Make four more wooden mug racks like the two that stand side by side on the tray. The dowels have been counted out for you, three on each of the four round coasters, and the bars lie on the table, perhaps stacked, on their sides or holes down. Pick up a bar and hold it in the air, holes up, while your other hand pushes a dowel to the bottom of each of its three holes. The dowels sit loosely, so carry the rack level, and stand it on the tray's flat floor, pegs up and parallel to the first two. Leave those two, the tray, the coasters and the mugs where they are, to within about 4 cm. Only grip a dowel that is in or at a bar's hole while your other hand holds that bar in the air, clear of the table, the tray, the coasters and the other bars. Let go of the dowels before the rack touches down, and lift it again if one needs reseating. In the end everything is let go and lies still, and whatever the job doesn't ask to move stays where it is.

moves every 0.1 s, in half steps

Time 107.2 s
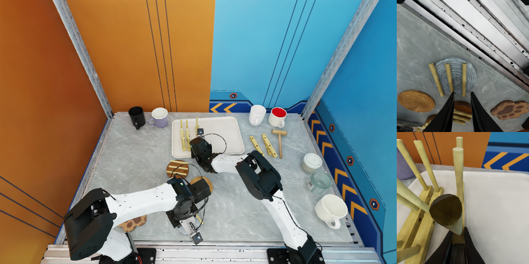C550 R505710411489550586599500512018 L489703312499600500416499445028

R505518493
R505518493
R505518493494498496490
R505518493494498496490
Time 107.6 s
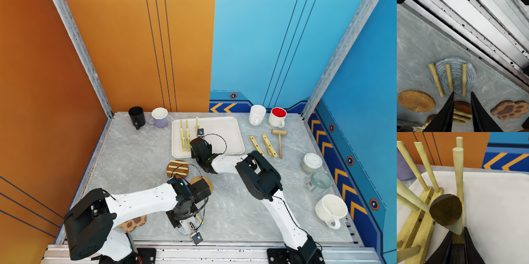C550 R505710411489549587599501512018 L489703312499600500416499445028

R505518493494498496490
R505518493494498496490
R504518494494498496518
R504518494494498496518
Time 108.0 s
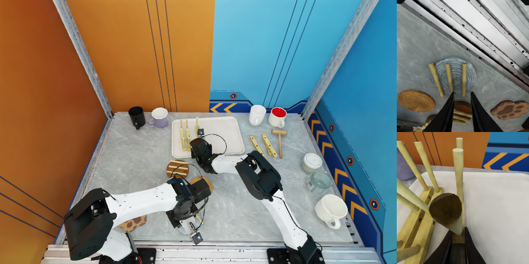C550 R505710411489549586599501512026 L489703312499600500416499445028

R504516494494498496515
R503512496494498496500
R504512496496498496500
R504512496
R502512495
R504512494
R504496494
R504480494
R504468489
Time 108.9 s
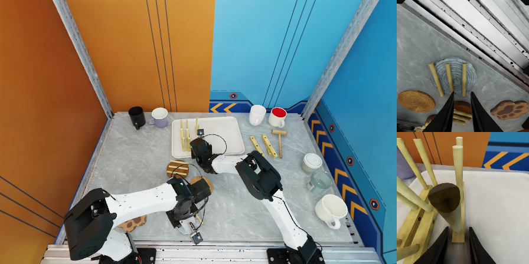C550 R506711411489549586599500513034 L489703312499600500416499445028

R505456484
R507446465
R508436449
R521430440504500504500
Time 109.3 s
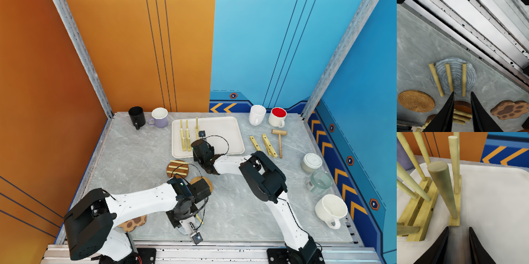C550 R509710404490556583599497513034 L489703312499600500416499445028

R533422441510500506500
R524426463513500507500
R533426481516498510500
R544424494517496512500
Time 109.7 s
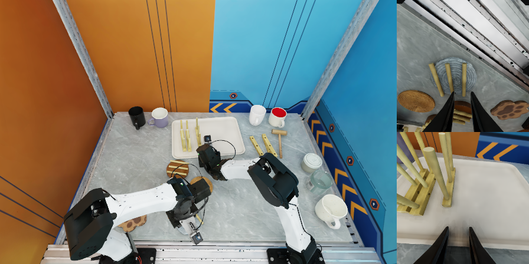C550 R516708395490558581599496514034 L489703312499600500416499445028

R561422492517494512500
R572422497518494509500
R573418504521494512500
R564402512526494516500
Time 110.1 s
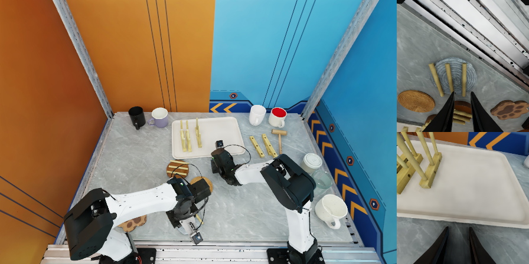C550 R531711388491563577598494517034 L489703312499600500416499445028

R530386525532496520500
R528384529535494521500
R533380530538494521500
R550378524538492521500
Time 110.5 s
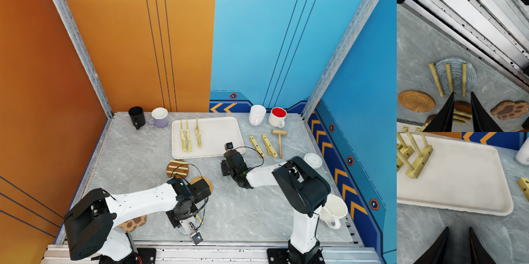C550 R542711384489565575598494520034 L489703312499600500416499445028

R534376537538496521500
R530376543539494521500
R536382545540492518500
R553388538539492516500
